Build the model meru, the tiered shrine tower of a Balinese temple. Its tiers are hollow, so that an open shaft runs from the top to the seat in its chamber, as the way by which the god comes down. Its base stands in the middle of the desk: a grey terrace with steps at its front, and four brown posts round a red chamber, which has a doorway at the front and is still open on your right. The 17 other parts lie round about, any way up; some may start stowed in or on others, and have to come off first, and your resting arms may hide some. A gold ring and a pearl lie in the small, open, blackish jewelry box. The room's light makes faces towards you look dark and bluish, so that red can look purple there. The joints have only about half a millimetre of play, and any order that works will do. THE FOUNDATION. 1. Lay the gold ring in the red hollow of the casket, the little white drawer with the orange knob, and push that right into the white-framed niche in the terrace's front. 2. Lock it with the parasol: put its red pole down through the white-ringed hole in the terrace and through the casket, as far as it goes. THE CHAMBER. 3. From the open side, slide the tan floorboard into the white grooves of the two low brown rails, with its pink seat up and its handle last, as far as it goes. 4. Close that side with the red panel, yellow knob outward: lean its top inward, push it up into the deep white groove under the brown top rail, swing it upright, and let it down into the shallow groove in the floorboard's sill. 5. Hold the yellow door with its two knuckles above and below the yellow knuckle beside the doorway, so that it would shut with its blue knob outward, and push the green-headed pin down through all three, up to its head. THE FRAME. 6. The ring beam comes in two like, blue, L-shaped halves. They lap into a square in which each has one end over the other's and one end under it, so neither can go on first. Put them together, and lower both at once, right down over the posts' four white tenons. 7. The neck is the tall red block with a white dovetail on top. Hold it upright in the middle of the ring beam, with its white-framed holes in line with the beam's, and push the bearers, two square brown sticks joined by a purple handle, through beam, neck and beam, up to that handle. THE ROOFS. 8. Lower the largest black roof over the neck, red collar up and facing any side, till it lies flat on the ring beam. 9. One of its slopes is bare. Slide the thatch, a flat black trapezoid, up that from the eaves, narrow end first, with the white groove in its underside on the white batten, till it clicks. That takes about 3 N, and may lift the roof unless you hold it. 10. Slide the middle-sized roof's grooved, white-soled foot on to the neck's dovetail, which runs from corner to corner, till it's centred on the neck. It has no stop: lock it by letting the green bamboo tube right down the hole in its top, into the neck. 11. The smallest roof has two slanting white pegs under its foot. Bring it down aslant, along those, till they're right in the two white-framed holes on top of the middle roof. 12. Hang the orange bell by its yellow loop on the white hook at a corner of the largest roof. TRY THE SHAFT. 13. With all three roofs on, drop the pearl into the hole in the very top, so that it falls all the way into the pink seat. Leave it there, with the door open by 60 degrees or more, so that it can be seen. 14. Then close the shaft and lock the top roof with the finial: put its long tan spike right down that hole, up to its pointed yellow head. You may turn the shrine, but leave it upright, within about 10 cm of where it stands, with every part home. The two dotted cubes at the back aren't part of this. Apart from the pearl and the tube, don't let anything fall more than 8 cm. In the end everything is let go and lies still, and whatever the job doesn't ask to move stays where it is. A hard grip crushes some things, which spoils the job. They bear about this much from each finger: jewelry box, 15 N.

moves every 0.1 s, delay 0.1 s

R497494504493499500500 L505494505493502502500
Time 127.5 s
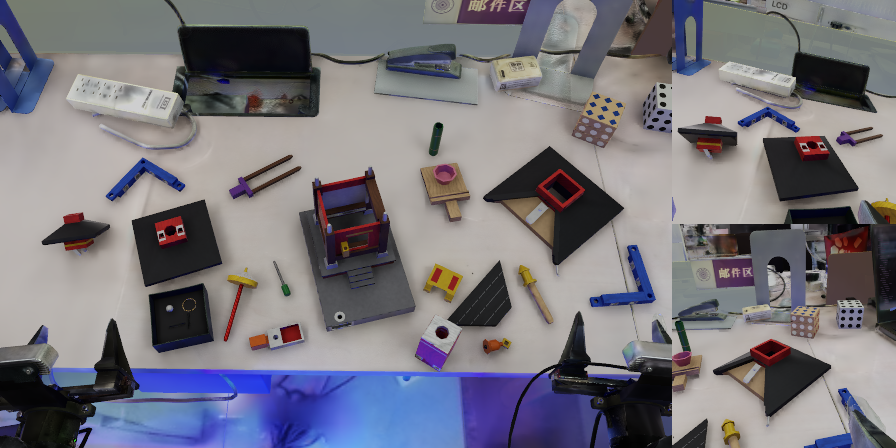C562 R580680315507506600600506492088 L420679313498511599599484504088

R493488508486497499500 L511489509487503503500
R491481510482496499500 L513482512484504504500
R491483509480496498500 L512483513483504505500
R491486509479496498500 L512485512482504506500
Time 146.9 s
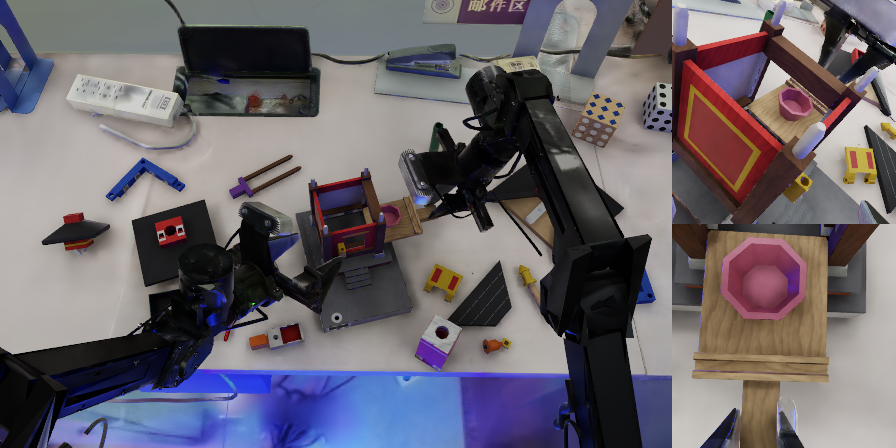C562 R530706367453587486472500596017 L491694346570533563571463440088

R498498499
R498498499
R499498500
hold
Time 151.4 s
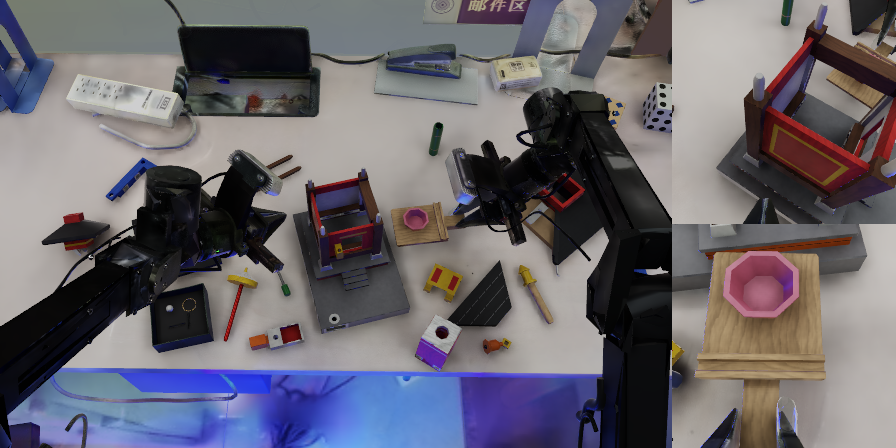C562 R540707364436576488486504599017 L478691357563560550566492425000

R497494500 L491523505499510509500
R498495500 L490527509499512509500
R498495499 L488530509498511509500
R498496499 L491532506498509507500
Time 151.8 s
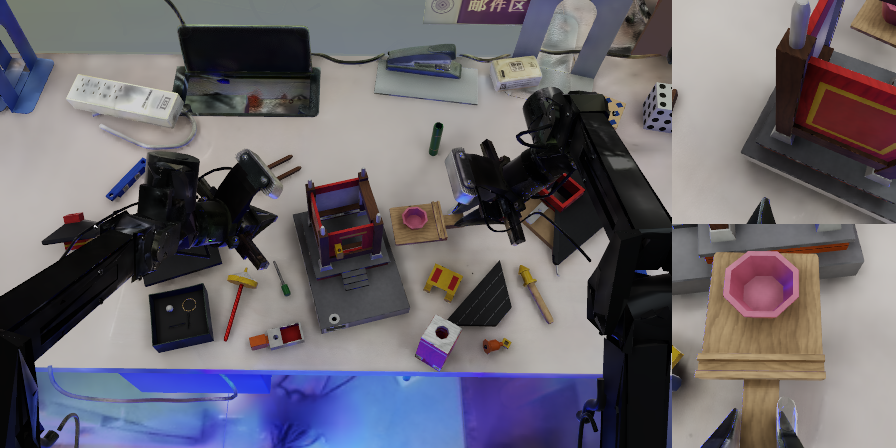C562 R540706364436576489486503599017 L473701361561568541557499418000

R499497500 L497529504499508504500
L499527503499506502500
L499521504500505501500
L500513504501504500500
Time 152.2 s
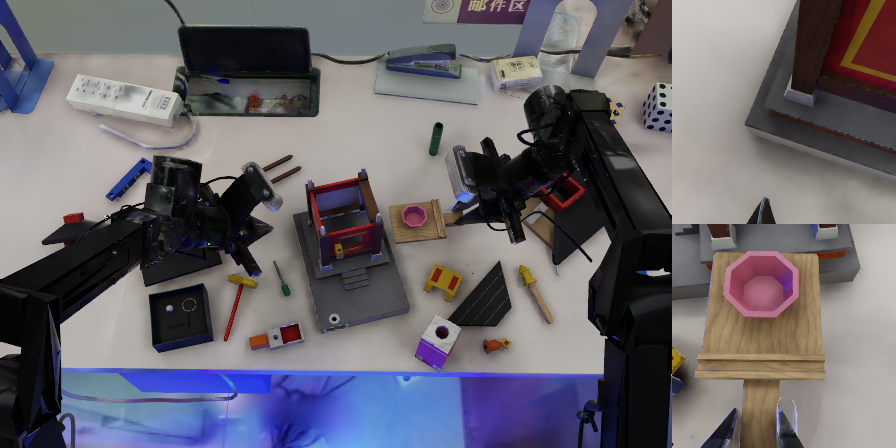C562 R540705364435576489486502599017 L472711362561571536551500414000

L503509504
L507507504
L508506503
L507506503
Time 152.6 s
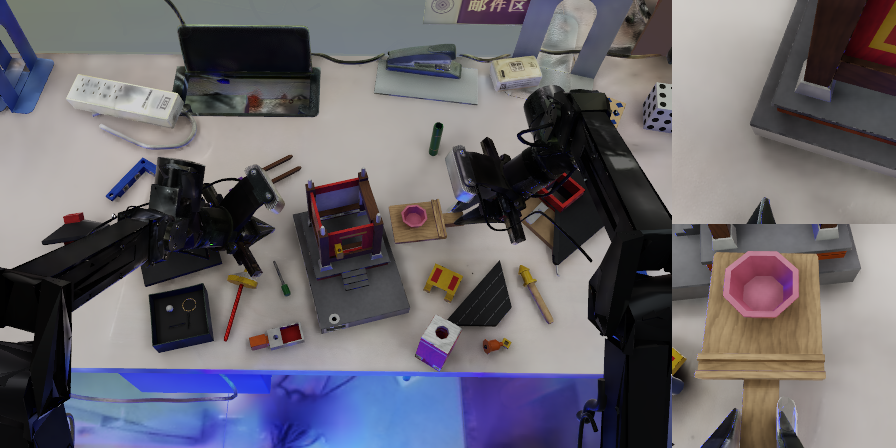C562 R540705364435576489486502599017 L473714364561571536550501413000

L506506503
L505506503
L505507503
L503505502
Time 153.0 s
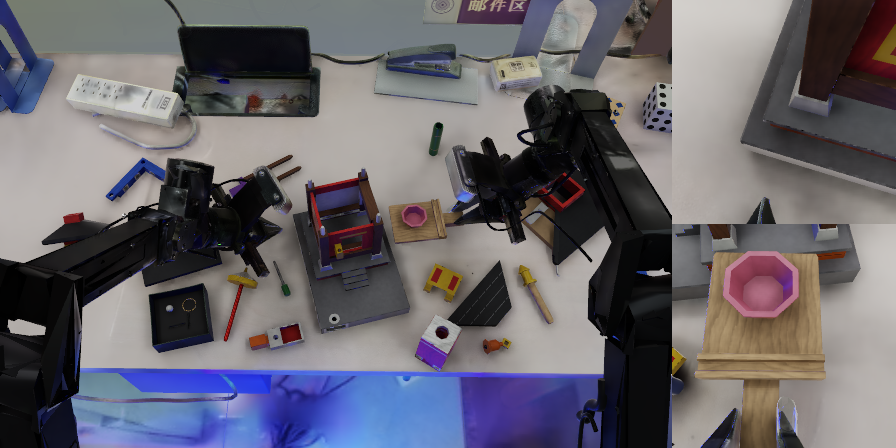C562 R540705364435576489486502599017 L475716365562570536549501413000

L502503501
hold
L500502501
L499502501
L499502500
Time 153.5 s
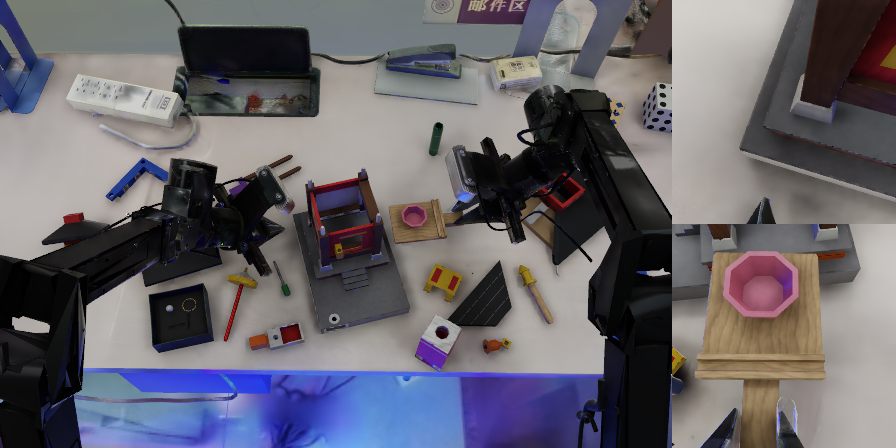C562 R540705364435576489486502599017 L476716365562570536549501413000

hold
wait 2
L505501502
L511501505
L512500506499501500500
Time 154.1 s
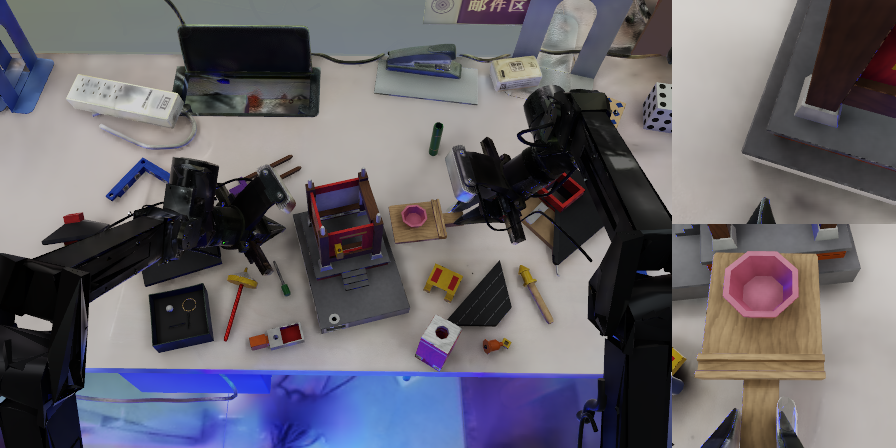C562 R540705364435575489486502599017 L477717366562570536549501413000

L510500505
L508500504
L509498505
L512497505
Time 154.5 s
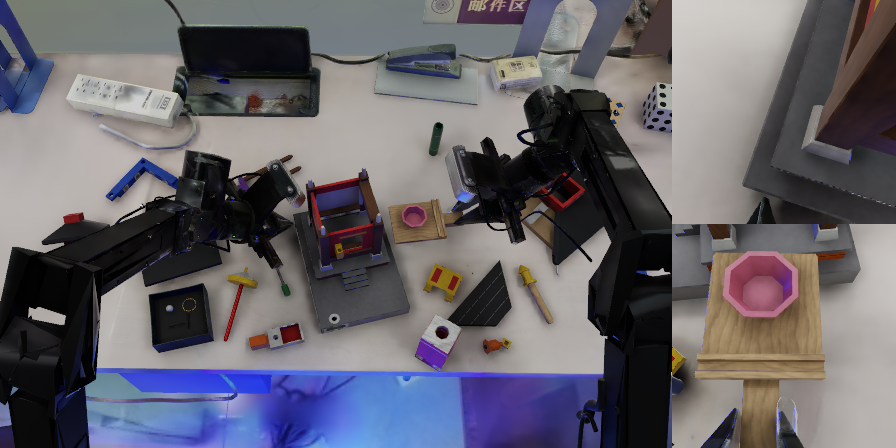C562 R540705364435575489486502599017 L479718368560572535550500414000

L514496504502502498500
L514495502502503497500
L510493499502503497500
L507492497502503496500
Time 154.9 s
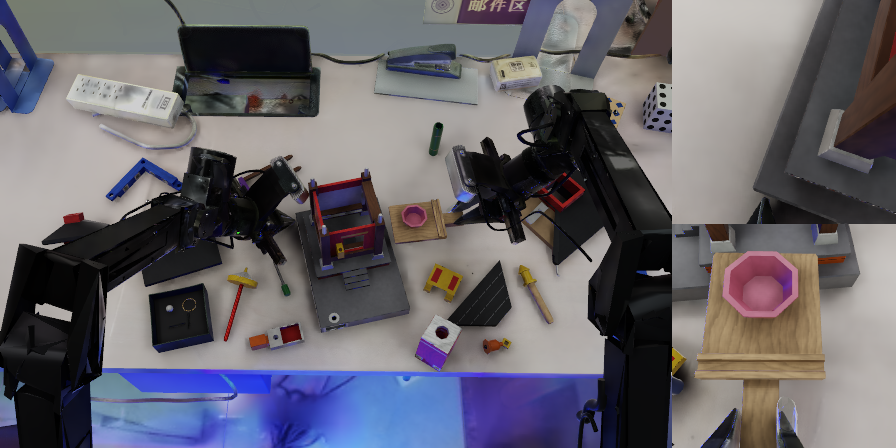C562 R540705364435575489486502599017 L479718370559573535551500414000

L504491496502503497500
L502490495501503497500
L502490496501502497500
L502493497501502497500
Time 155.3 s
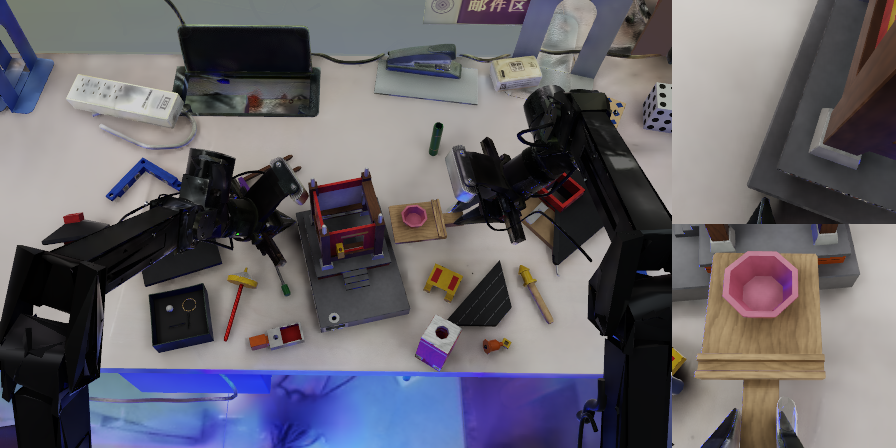C562 R540705364435575489486502599017 L480717369560572535550500414000

L503494498501502498500
L503494499
L502494499
L502494500
L502495499
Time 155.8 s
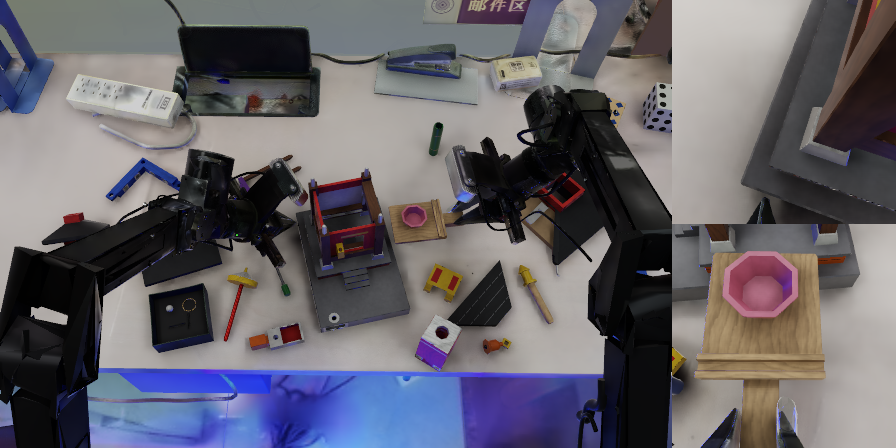C562 R540705364435575489486502599017 L480717368561571535550500413000

L502496500
L502497500
hold
hold
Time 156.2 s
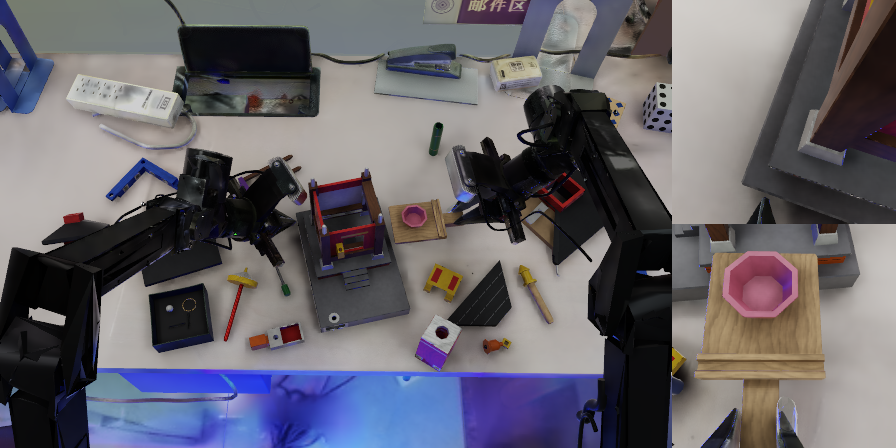C562 R540705364435575489486502599017 L480716368561571535549500413000

L504499502
L507500503
L509500505
L511501505
L510502503
L510503503
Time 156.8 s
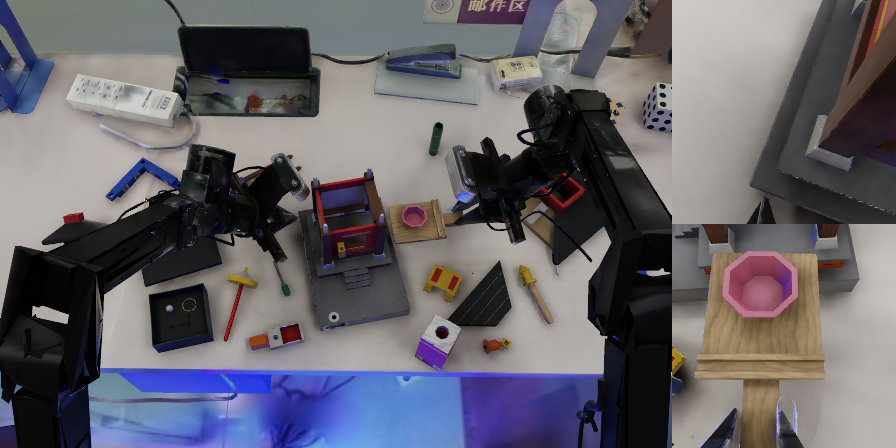C562 R540705364435575489486502599017 L481716370561571535550500413000

L512503503
L511503502
L511503501
L512504502
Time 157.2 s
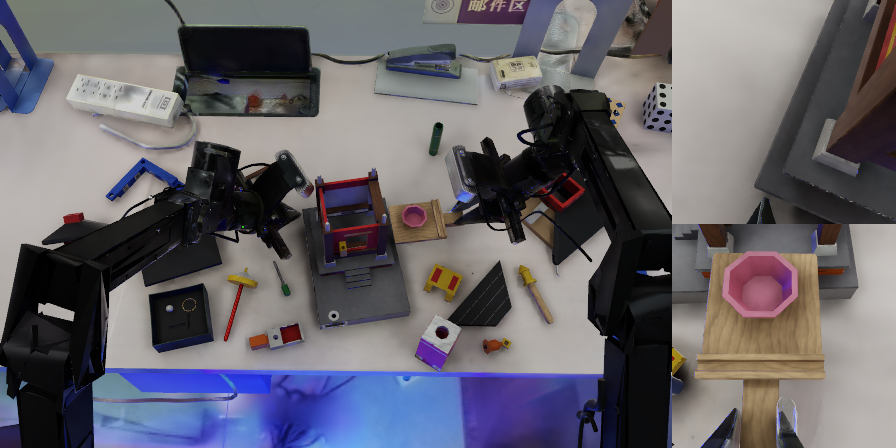C562 R540705364435575489486502599017 L482716371561571536550501413000

L511504501
L510503498
L509503497
L508503497
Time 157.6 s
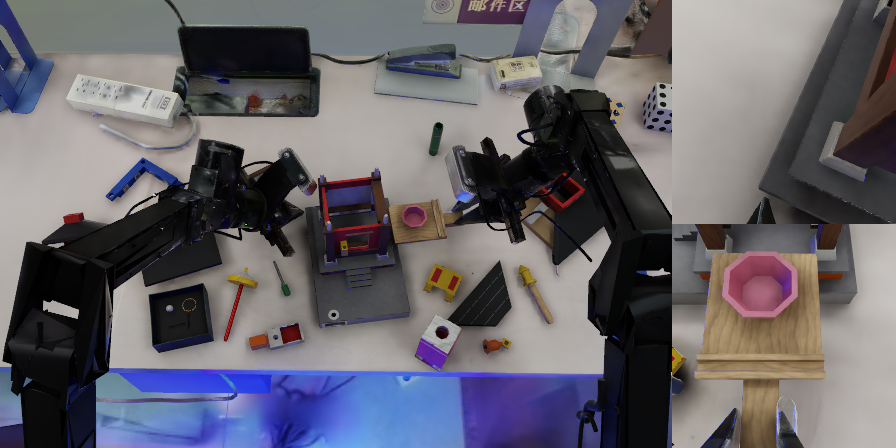C562 R540705364435575489486502599017 L483716372561571536550501414000

L508503497
L508503497
L507503497
L506502497
L505501497
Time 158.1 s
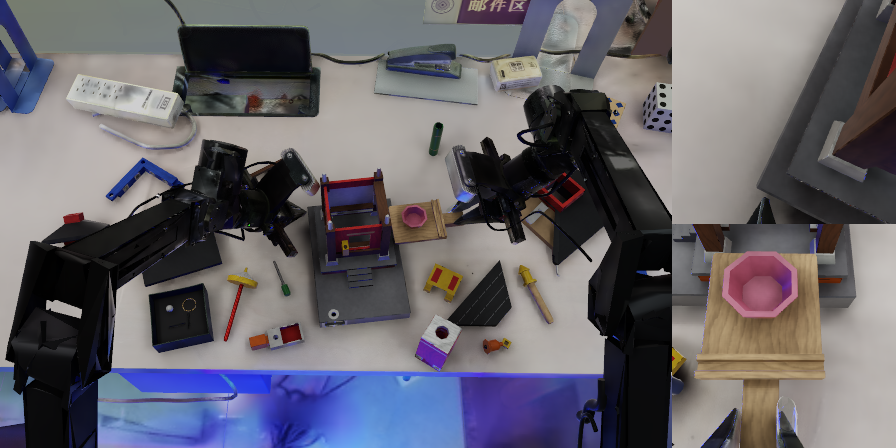C562 R540705364435575489486502599017 L484717372561571536550501414000

L503500497
L502500497
L502500497
L502500497
L502500498
L502500498
L502500498
L501500498
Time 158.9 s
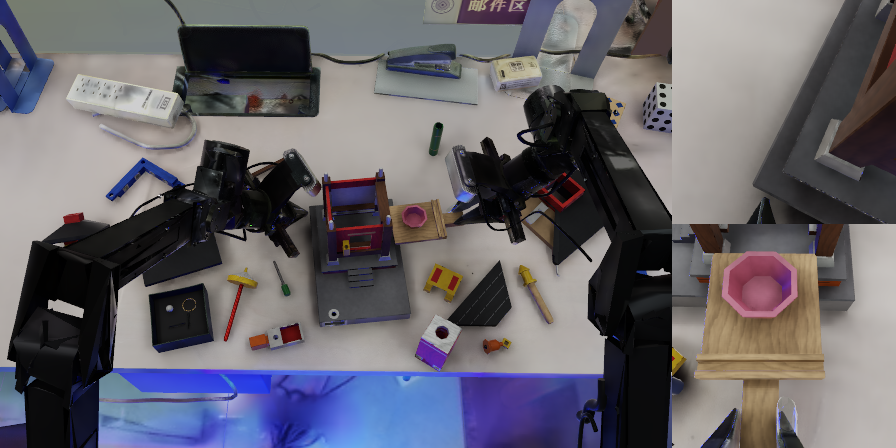C562 R540705364435575489486502599017 L485717372561571536550501413000

hold
hold
hold
R500490499 L490495494
R499480499 L480489488
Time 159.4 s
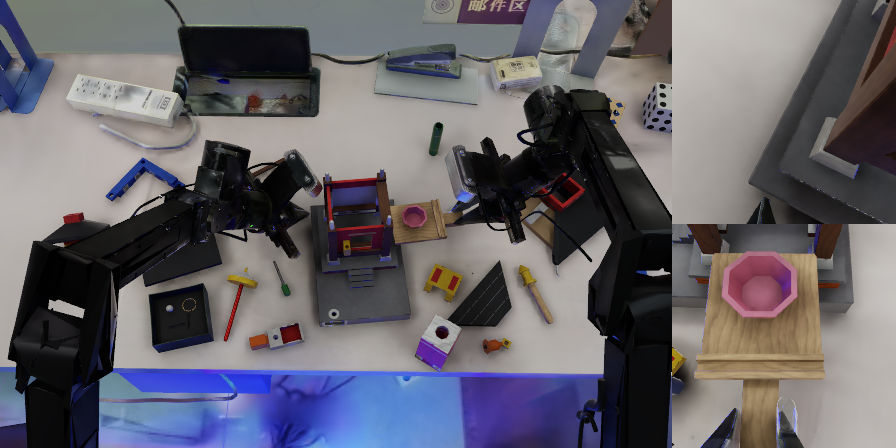C562 R540704364435575489486502599017 L485717370563570533548498412000

R498490498500501500490 L474475493
R498506496499502500490 L470466503504495504500
R498516497 L466465506503493506500
R499508500 L472481507502494506500
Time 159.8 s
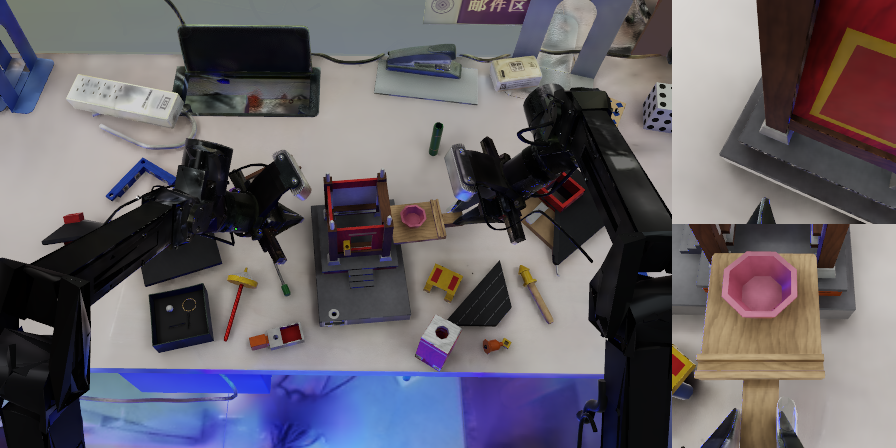C562 R539706363435575488488505599017 L482705364567568530544496410000

L478480508503494507500
R500496501 L480473507504494509500
R500496500 L480462508505494509500
R500497500 L480477510505494509500
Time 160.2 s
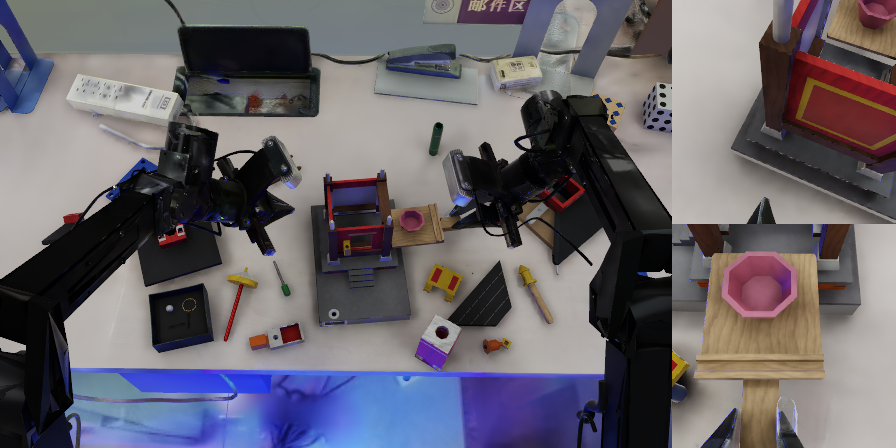C562 R539706363435575489488504599017 L481693363567568531543498410000

R500498501 L482482509504494510500
L484477509504493512500
L487465510507494512500
L484477511506494510500
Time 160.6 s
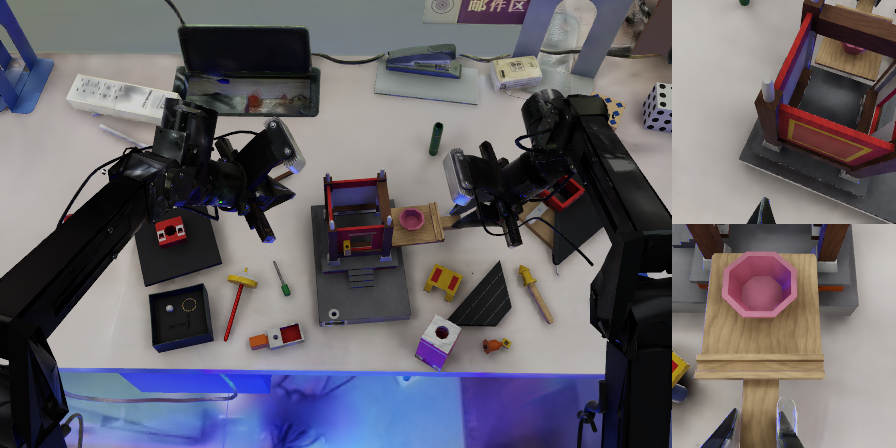C562 R539706363435575490488503599017 L483683363565570532542503409000

L487482507507494512500
L492479504509494516500
L495474505511494515500
L498477504514494516500
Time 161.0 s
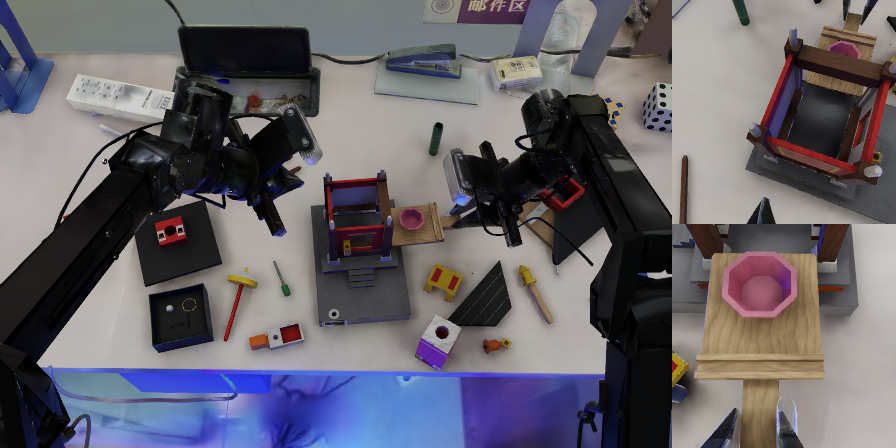C562 R539706363435575490488503599017 L488674360560572535538513408000

L499484503516494519500
L502487501518494521500
L503486501520494520500
L502488502521493518500
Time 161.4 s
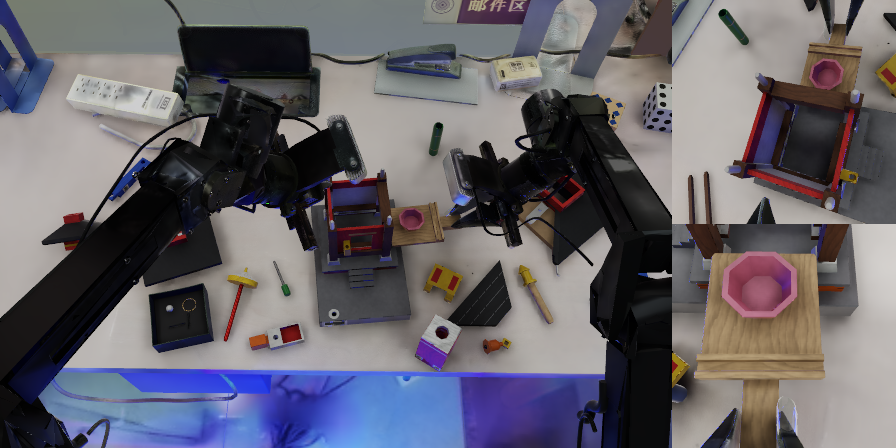C562 R539706363435575490488503599017 L497669354549575545530533411000

L502489502522493517500
L502488502523492516500
L503487501524491515500
L503490499525491514500
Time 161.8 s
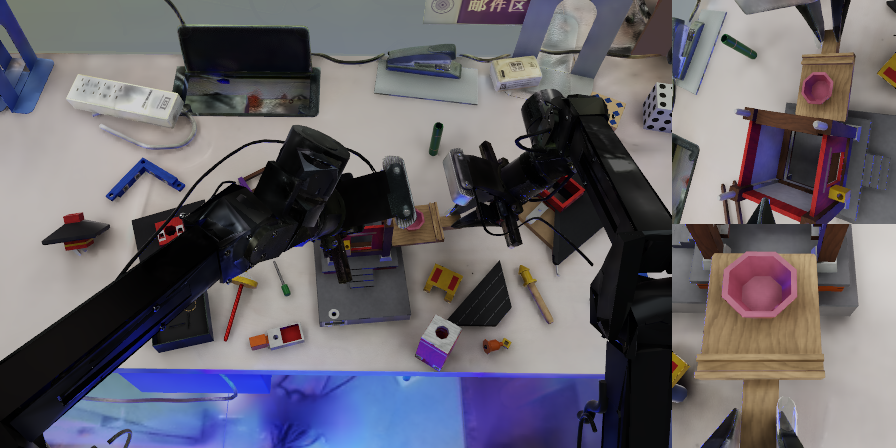C562 R539706363435575490488503599017 L506668347540570559520556420000

L503492497526490513500
L500501498524489510500
L497508500522488508500
L493508505518488506500
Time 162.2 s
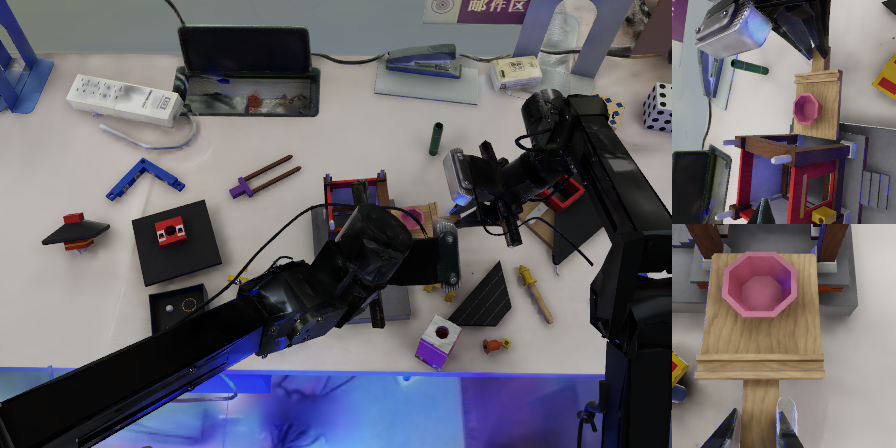C562 R539706363435575490488503599017 L515673338534560573511574434000

L489510508516488504500
L485514509513489503500
L483515510511489503500
L483509511510489502500
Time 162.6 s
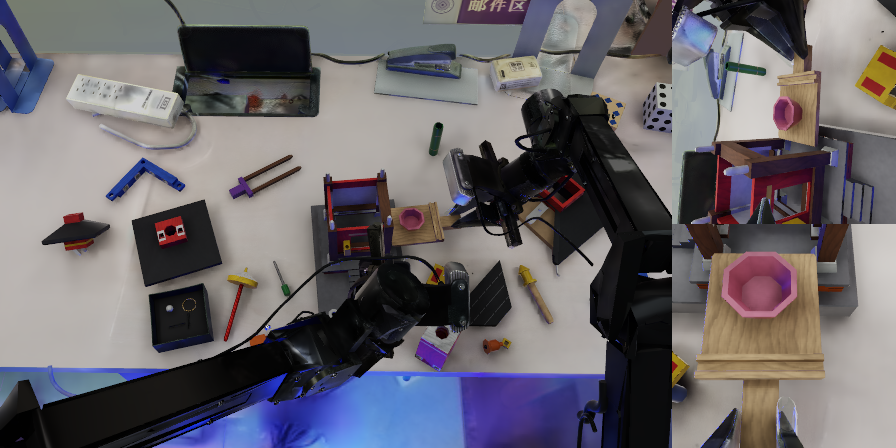C562 R539706363435575490488503599017 L517682335532554578509580441000

L484502513509488501500
L482500513509488501500
L480500513508489502500
L480500513508489502500
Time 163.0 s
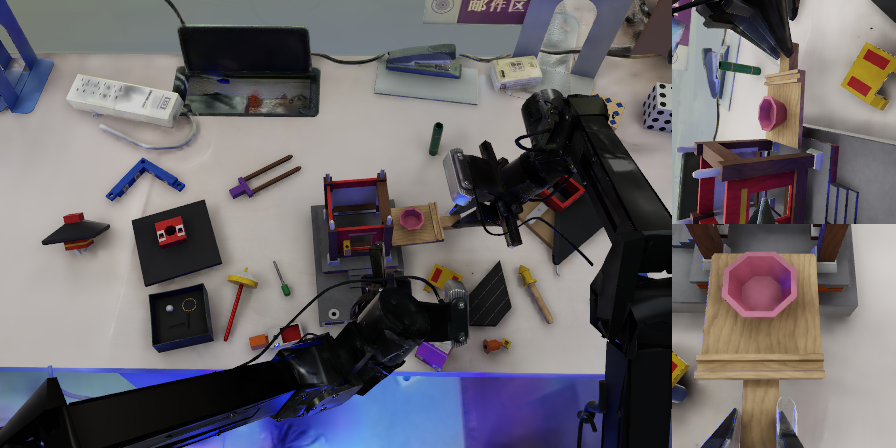C562 R539706363435575490488503599017 L517687333531551580509582444000

L481499513508489502500
L481498513507489502500
L480498513507489502500
L480498514507488502500
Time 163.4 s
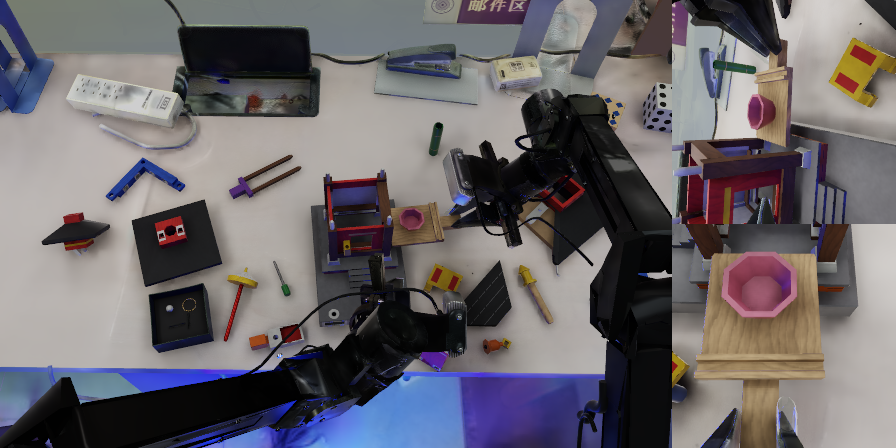C562 R539706363435575490488503599017 L517689332531550581509583445000

L481497514507489502500
L481494515506489501500
L481492516506489501500
L481492516506489501500
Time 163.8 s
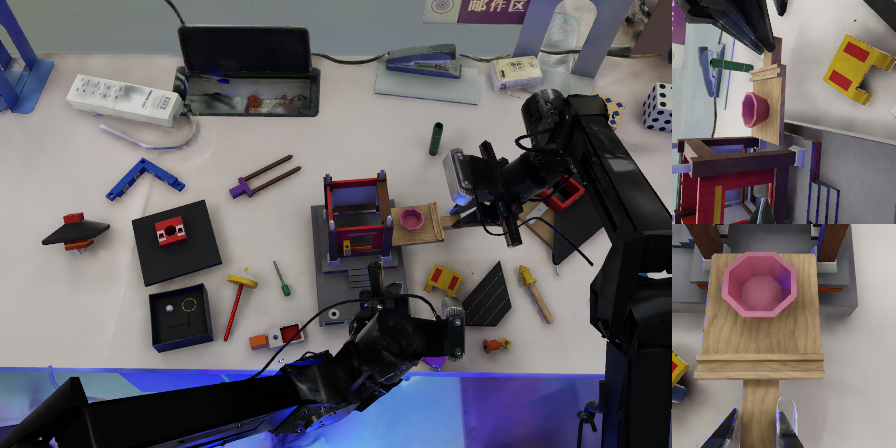C562 R539706363435575490488503599017 L517691331531549581509584446000

L481492516506489502500
L481492516506489502500
L484493512505491502500
L488495509504493501500
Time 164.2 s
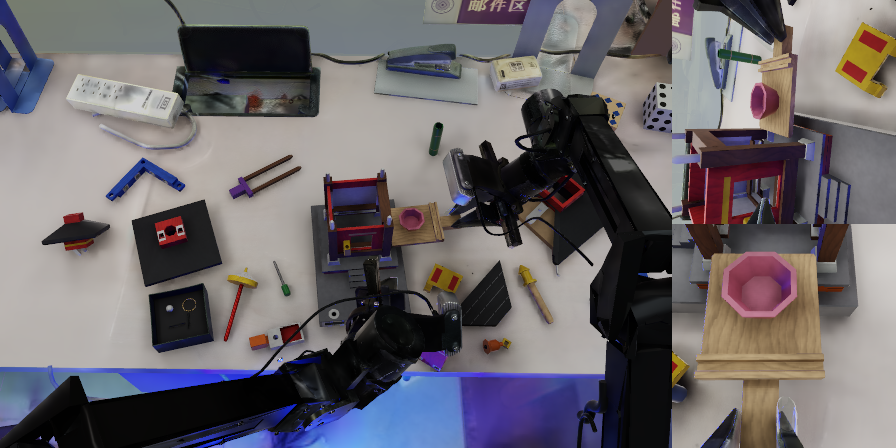C562 R539706363435575490488503599017 L514689334526546585511586450000

L493497505502496501500
L496498503
L498499501
hold
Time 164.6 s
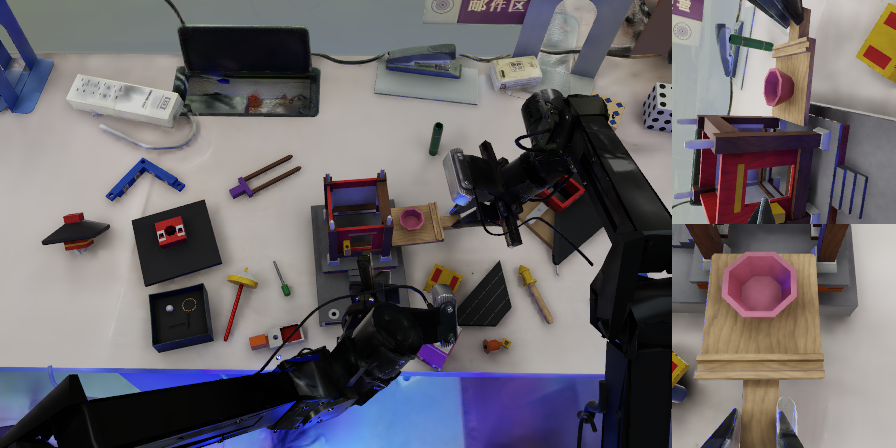C562 R539706363435575490488503599017 L513689335523545586512587451000

hold
hold
hold
R497499499500501500490
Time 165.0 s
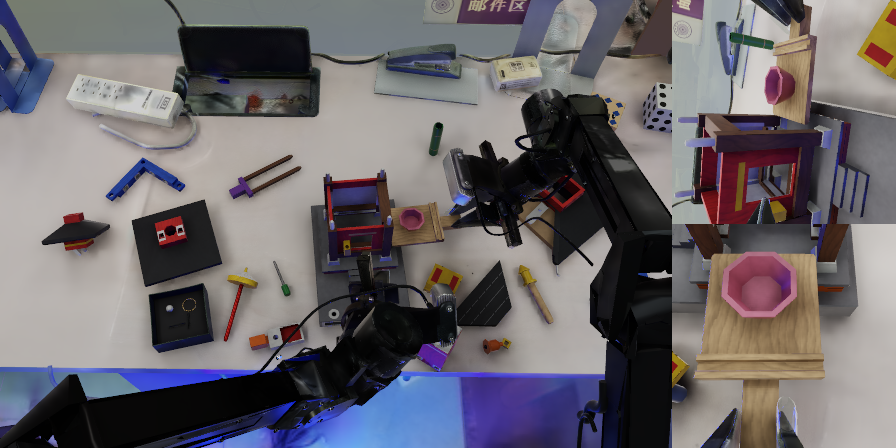C562 R539706363435575490488503599017 L512689335523545586512587451000

R494499499500502500490
R495499499
R495500500500501501490
R493500499500502502490
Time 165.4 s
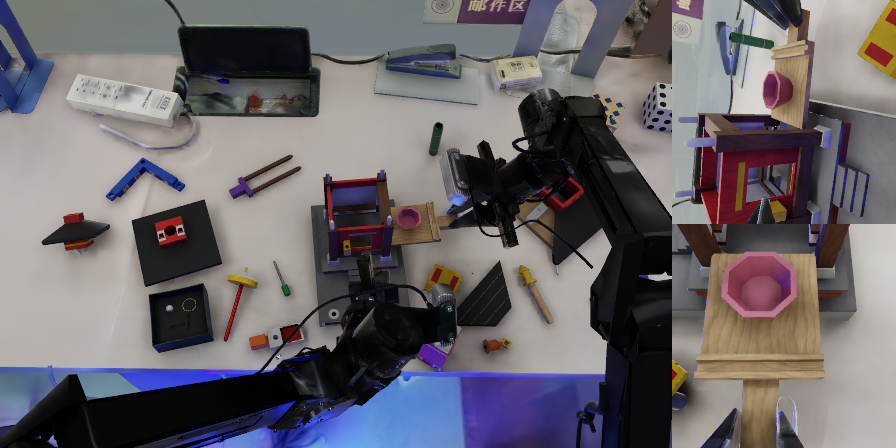C562 R537705363435576491490503599017 L512689335523545586512587451000

R494499499
R496498500
R497498500
R498499499
